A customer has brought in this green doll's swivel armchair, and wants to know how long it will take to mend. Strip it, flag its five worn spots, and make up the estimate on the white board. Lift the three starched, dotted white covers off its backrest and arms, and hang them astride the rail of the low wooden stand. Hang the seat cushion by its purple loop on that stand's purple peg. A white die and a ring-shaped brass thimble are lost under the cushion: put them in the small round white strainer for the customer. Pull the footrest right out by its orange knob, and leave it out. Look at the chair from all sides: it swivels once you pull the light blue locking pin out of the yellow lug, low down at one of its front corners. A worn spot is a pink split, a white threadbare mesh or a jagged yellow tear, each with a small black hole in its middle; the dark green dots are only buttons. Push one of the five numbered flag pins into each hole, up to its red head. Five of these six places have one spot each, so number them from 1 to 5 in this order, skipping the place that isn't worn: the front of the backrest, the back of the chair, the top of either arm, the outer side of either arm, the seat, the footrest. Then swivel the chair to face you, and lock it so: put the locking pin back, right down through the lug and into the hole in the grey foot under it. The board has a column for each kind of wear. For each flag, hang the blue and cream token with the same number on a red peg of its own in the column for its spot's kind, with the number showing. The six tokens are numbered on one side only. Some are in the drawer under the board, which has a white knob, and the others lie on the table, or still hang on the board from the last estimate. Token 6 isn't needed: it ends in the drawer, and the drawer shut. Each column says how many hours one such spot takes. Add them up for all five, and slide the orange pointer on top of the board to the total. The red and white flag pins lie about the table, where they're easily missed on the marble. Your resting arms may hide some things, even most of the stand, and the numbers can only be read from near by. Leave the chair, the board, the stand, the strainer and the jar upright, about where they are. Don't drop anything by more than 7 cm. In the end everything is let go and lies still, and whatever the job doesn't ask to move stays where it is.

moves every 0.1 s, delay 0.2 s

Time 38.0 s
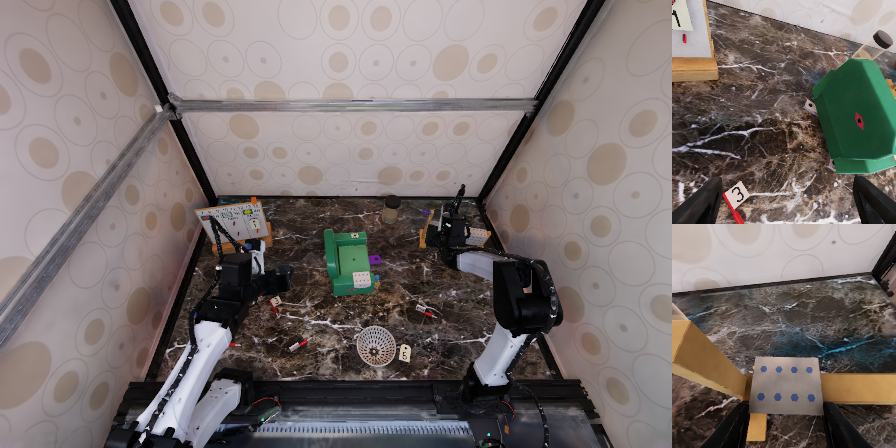C551 R591704406514555582599500484051 L458681351531561573593465490096

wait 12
R500501499499500500514
R500501499499500500513
R500501499499500500508
hold
R500497501
R500497501
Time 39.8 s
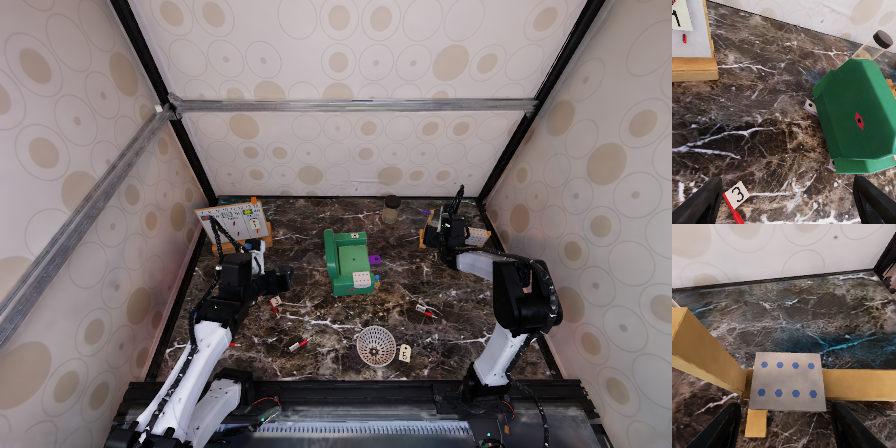C551 R591705405514556581599499484063 L458681351531561573593465490096

R500497502
R501496502
R501497502
R500497502
R500497502
R500497502
R500497502
R500497502
R500497502
R500497502
R500497502
R500498501
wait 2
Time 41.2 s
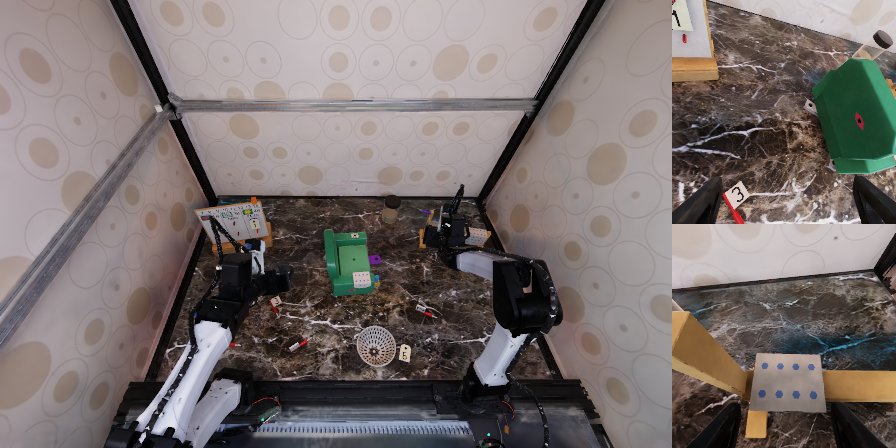C551 R591704406514556582599500484063 L458681351531561573593465490096

hold
R501498493499501500510
R501496487497502500510
R493489473495501501506
R486481461495502502500
R473478452494501503500
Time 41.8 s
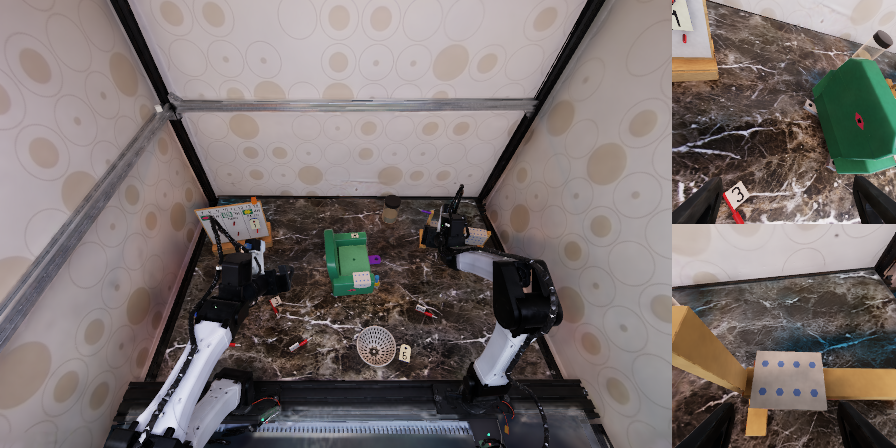C551 R590705404513558580599499484072 L458681351531561573593465490096

R465483448493501503500
R462493446491500503500
R463500444489501501500
R465500444490501500500
R466498446491502500500
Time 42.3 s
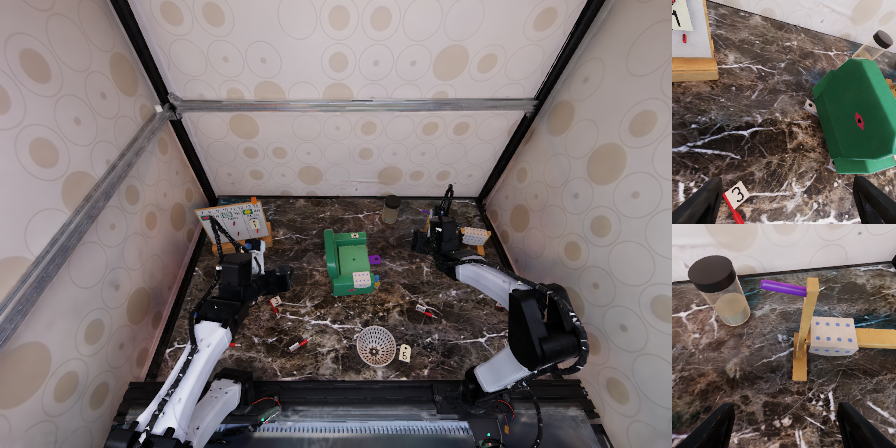C551 R572694388505562578600503491072 L458681351531561573593465490096

R467499446492502499500
R469500448493503498500
R469502450495502497500
R469500452497503497500
R468498455499502498500
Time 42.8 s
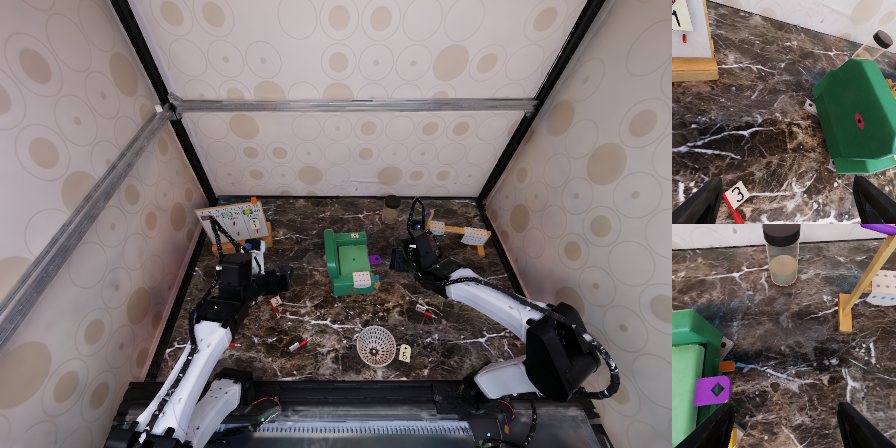C551 R551692369498568573600503499072 L458681351531561573593465490096

R467496457501502498500
R467494461503502498500
R468496464503501498500
R474500471503501497500
R480502476503501496500
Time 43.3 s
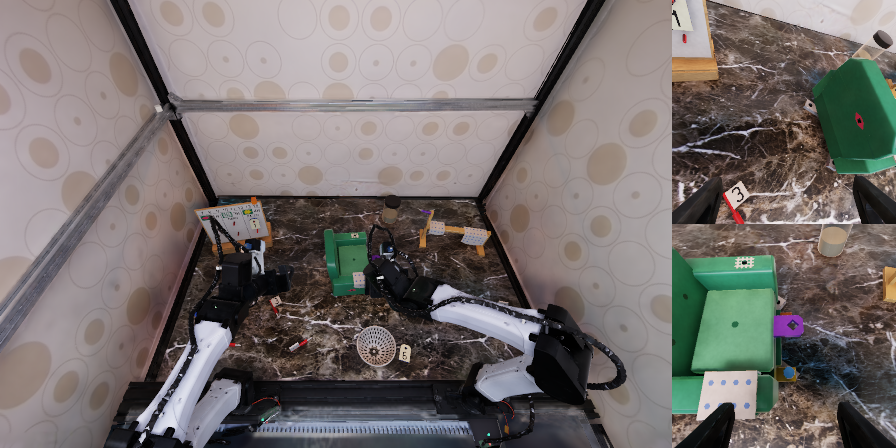C551 R530691350491568572600503509072 L458681351531561573593465490096

R489501485503501496500
R494500491502501497500
R502499497502502497500
R506499500502503497500
R508499502502503497500
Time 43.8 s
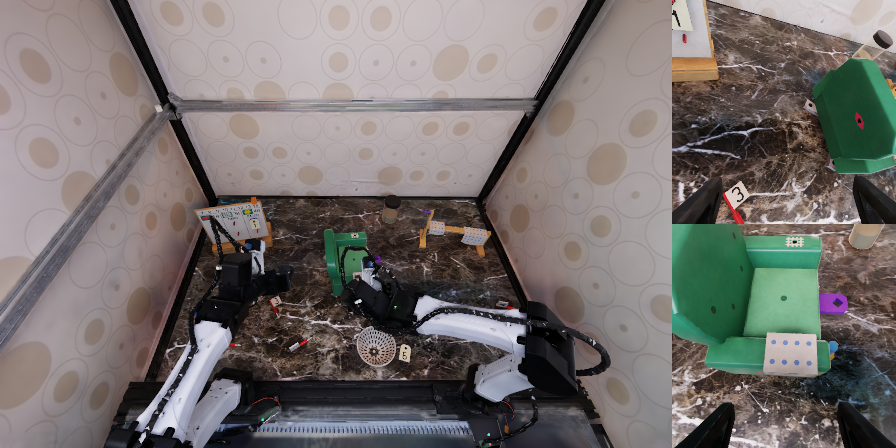C551 R521692342488568572599502514072 L458681351531561573593465490096

R509499502502504497500
R508499502502503497500
R508499502502503497500
R507499502502503497500
R505500501501502498500
R503500501
